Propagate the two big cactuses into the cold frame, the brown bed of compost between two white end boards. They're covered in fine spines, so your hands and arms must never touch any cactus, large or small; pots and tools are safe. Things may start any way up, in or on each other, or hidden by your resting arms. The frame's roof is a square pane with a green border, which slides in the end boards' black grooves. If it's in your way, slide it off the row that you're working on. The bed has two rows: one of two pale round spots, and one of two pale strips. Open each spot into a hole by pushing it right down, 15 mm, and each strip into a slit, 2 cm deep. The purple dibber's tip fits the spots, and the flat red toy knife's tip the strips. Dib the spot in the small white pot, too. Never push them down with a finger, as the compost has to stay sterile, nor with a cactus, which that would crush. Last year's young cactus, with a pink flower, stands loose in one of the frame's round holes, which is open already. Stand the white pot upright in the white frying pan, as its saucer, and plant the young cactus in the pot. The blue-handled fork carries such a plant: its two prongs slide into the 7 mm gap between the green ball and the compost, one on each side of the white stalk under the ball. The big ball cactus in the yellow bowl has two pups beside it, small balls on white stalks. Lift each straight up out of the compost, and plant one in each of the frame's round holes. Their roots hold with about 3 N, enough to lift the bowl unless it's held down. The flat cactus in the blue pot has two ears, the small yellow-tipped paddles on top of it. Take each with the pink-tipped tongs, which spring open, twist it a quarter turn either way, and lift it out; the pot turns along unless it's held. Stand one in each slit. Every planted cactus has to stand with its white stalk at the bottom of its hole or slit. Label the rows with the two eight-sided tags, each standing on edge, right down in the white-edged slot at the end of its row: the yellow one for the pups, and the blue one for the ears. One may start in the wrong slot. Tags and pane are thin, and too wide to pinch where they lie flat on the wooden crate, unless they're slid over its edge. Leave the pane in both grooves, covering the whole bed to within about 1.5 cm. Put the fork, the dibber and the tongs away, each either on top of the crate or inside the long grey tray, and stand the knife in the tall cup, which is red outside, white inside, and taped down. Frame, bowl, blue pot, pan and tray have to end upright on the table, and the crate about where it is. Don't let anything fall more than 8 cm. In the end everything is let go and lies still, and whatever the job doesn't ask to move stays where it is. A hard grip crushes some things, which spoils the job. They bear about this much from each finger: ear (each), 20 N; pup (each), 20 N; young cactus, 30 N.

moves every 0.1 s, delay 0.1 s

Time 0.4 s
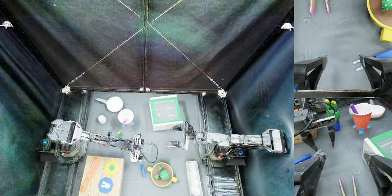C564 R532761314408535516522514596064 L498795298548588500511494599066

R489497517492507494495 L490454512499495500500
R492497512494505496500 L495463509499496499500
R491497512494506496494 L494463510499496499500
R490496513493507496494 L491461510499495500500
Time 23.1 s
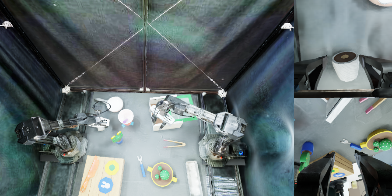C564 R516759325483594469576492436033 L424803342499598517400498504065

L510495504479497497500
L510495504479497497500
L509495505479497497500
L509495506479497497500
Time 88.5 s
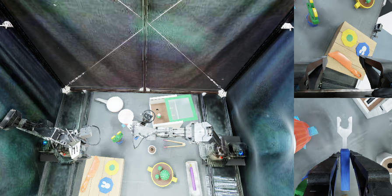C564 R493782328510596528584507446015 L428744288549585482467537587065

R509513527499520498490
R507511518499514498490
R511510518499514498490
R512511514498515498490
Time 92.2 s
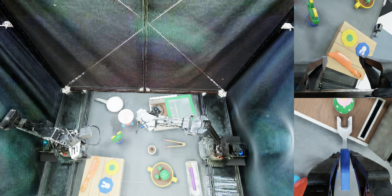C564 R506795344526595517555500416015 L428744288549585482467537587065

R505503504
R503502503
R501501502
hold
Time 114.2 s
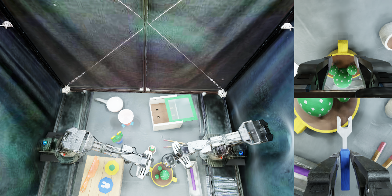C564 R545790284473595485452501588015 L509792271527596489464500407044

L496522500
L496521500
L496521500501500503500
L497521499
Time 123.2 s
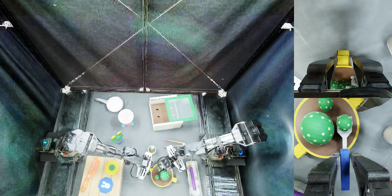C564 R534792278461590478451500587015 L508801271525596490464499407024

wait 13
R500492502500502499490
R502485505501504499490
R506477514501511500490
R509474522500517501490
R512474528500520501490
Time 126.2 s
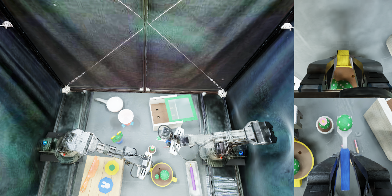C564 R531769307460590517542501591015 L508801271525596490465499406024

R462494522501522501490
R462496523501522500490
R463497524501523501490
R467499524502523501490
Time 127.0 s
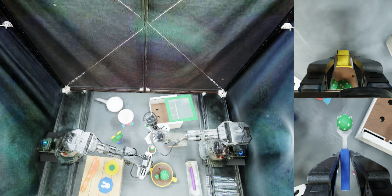C564 R509770322476590537585500553015 L508801271525596490465499406024

R481501526502523501490
R486503527502523501490
R488503528502522501490
R491504529502522501490
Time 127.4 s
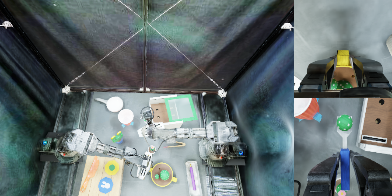C564 R504773330488590543596500527015 L508801271525596490465499406024

R494505529502523501490
R498505530502523501490
R501507529502523501490
R504506529502523501490
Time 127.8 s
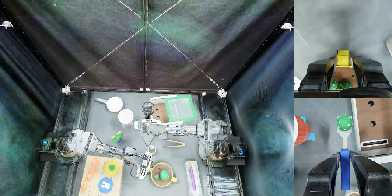C564 R503777339501589545600500499015 L508801271525596490465499406024

R506505529502523501490
R510506527501523500490
R513505525502523501490
R517505525502521501490
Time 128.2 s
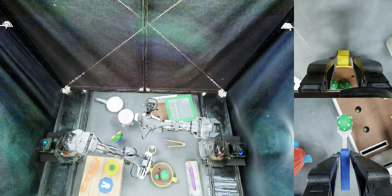C564 R506782348514589543596499471015 L508801271525596490465499406024

R517503523502518501490
R514501520501515501490
R512504515500510500490
R508505511500506500490
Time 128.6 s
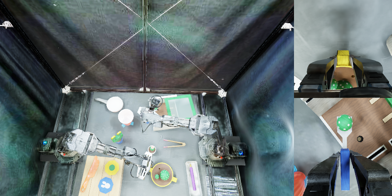C564 R512785355522589540587500451015 L508801271525596490465499406024

R506506508500505501490
R506506506500504500490
R504502504
R504503504500501500490
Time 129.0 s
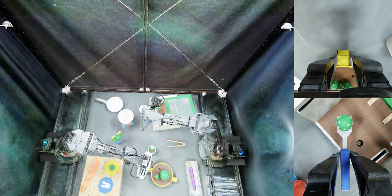C564 R513787357524590538585500447015 L508801271525596490465499406024

R502505502
R501505502499501501490
R502506503
R502503503
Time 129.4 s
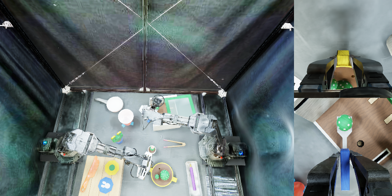C564 R513790357523590536584500446015 L508801271525596490465499406024

R502500502
R502498502
R502497502
R502498502
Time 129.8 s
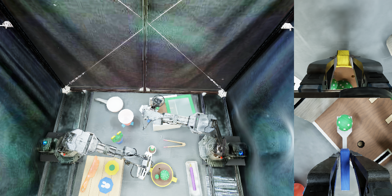C564 R514791357523591536584500446015 L508801271525596490465499406024

R501497502
R501498501
R500497501
R500498501
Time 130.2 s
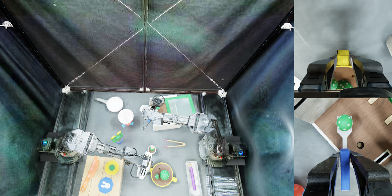C564 R514791358524590536584500446015 L508801271525596490465499406024

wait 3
R499498500
R500501500
R500503500499500501490
R500505500
R499505500498500502490
R500506499497499502490
R500508499497499502490
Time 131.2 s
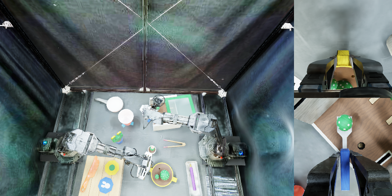C564 R514792358522591535584501445015 L508801271525596490465499406024

R500508499497499502490
R499507499497499502490
R499506499496499502490
R500506498496500502490
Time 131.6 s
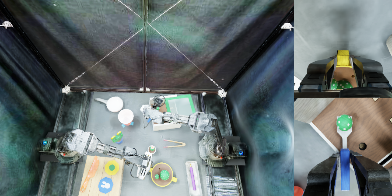C564 R514794358520592532584501445015 L508801271525596490465499406024

R499506498496499502490
R499505498496499502490
R499503497497499501490
R499503498
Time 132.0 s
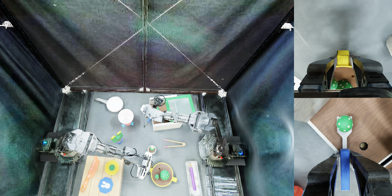C564 R514796358518594529583501445015 L508801271525596490465499406024

R499502499
hold
R499502498
R499501498
hold
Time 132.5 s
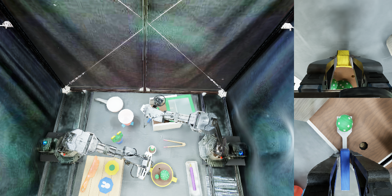C564 R514796358518594528584500445015 L508801271525596490465499406024

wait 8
R499500499
R497500498
R496500497
R496501496
R495501494
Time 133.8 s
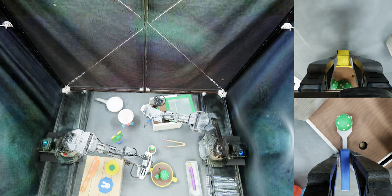C564 R514796358518594528584500446015 L508801271525596490465499406024

R493500494
R493500493
R492501492
R492501492
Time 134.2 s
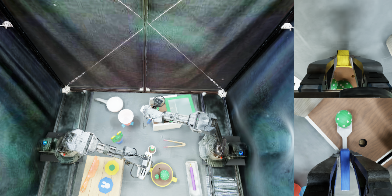C564 R513796356518594528584500446015 L508801271525596490465499406024

R493501493
R492499493
R491500492
R492500493
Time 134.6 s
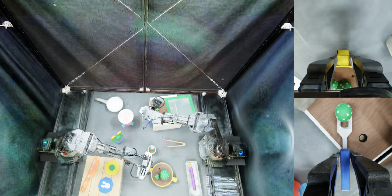C564 R512796354518594528584500446015 L508801271525596490465499406024

R495502494
R497501497
R497501497
R497501498
R497501498
R498502498
R497501498
R497502498
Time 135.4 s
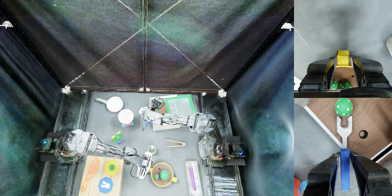C564 R511796353518594528584500446015 L508801271525596490465499406024

R497500499
R498500499
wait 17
R497495495499500501490
R493489490498500502490
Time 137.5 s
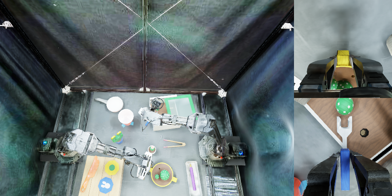C564 R510796352518594528584500446015 L508801271525596490465499407024

R493480488
R493470491
R491456492501498503490
R486443491502495505490
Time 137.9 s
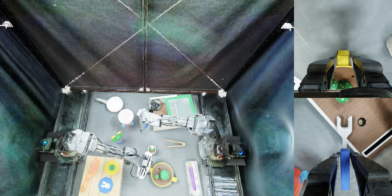C564 R508792348518595526584499446015 L508801271525596490465499407024

R489438480503492506490
R493438470503491506490
R502445459502490505490
R509451453501490503490
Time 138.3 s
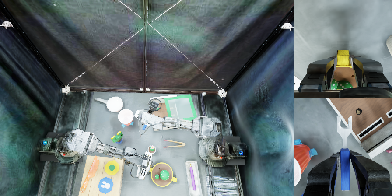C564 R505776341512595528588503452015 L508801271525596490465499407024

R516464457501492502490
R519474462501494501490
R519480467500495500490
R514486480500497500490
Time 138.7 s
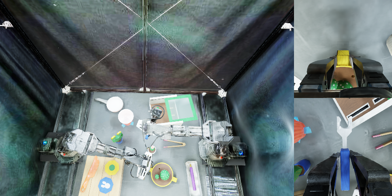C564 R508763323506595530593506463015 L508801271525596490465499407024

R514487479500497500490
R515485476500497501490
R518483468500495501490
R513488477500497501490
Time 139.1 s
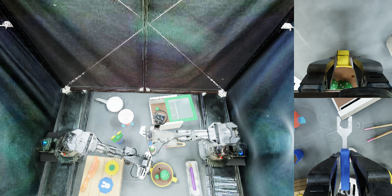C564 R512759313504595530595506468015 L508801271525596490465499407024

R513489477500497501490
R514489474500496501490
R515486468500495501490
R511490476500496501490
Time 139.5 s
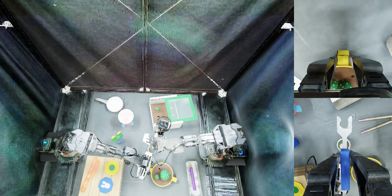C564 R516755302501595530596507473015 L508801271525596490465499407024

R511494476500497500490
R511496473500496500490
R512495466500495500490
R510497475500496500490
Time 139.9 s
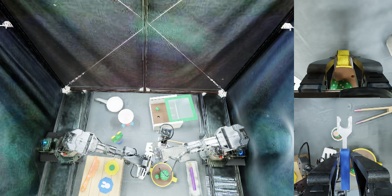C564 R519753291499596529597508479015 L508801271525596490465499407024

R507501476500497500490
R506504473500497499490
R506507466501496498490
R504507474501496498490
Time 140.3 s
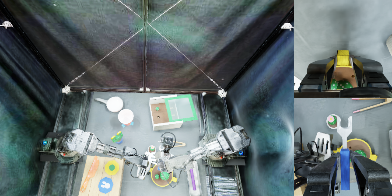C564 R521753280497596529598507484015 L508801271525596490465499407024

R501507475501496499490
R499510473501497499490
R499513466501496499490
R500510475500497500490
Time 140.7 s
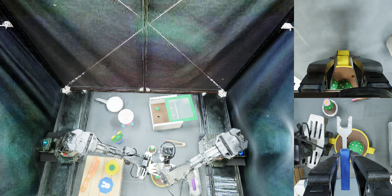C564 R522757269497595530599506490015 L508801271525596490465499407024

R500511476500497499490
R497511473500497500490
R497515466501495500490
R498510475501496500490
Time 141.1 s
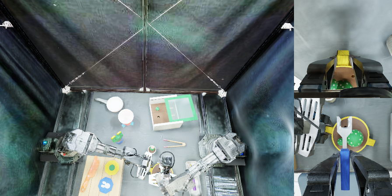C564 R522761259497595530600505495015 L508801271525596490465499407024

R497511475500496501490
R494513473500496501490
R494516467500495501490
R496511477500496501490
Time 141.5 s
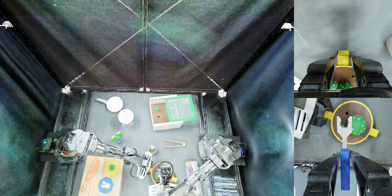C564 R521766248495595529600505501015 L508801271525596490465499407024

R496514479500496501490
R495519477500496500490
R495524472500495500490
R497516480500497500490
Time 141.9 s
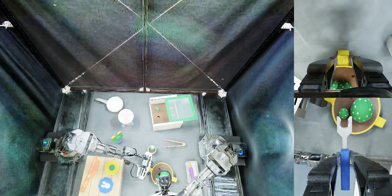C564 R520772238493595529600505508015 L508801271525596490465499407024

R498521488500498500490
R498526494500499499490
R500530496501499498490
R501526499501499497490
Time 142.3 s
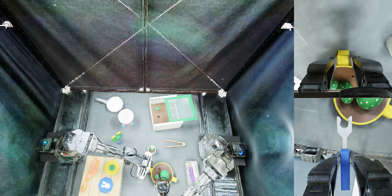C564 R520780232492596528599505511015 L508801271525596490465499407024

R503521504
R502517509
R502514512501501498490
R501511512
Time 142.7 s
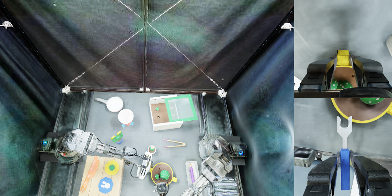C564 R521788232494596528599502513015 L508801271525596490465499407024

R500509512
R499508512
R498506513
R497506514
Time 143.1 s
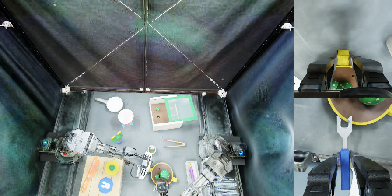C564 R522791233495596529599501514015 L508801271525596490465499407024

R497506514
R497504512
R497501511
R497499510
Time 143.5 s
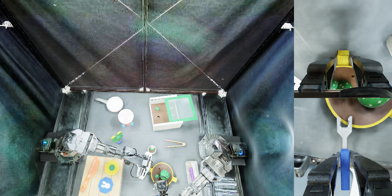C564 R522793234495596529599501513015 L508801271525596490465499407024

R497498509
R496498508
R496498508
R497497507
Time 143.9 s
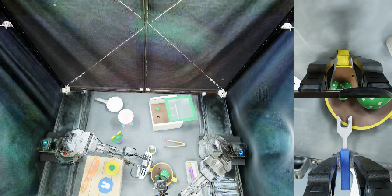C564 R522794235496596529599501513015 L508801271525596490465499407024

R499497504
R500497501
R500497500
R500497500
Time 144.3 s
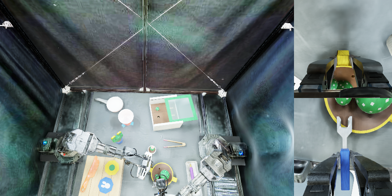C564 R521794237496595530599501512015 L508801271525596490465499407024

hold
hold
hold
hold
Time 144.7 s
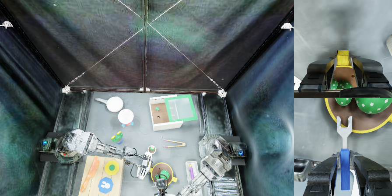C564 R521793237496595529599501512015 L508801271525596490465499407024

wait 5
R499501502
R499501504
R499502507
R498502508
R497502509
R497503508
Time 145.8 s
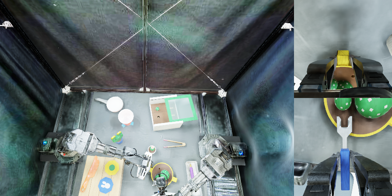C564 R521794239496596529599501512015 L508801271525596490465499407024

R498503507
R498503507
R498502507
R498502508
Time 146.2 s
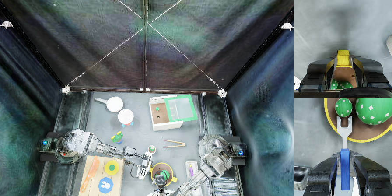C564 R521794241496596529599501512015 L508801271525596490465499407024

R498502508
R498501507
R497500507
R497500506
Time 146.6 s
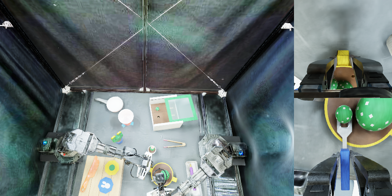C564 R520795244496596529599501512015 L508801271525596490465499407024

R498501506
R499501507
R499502505
R498501503
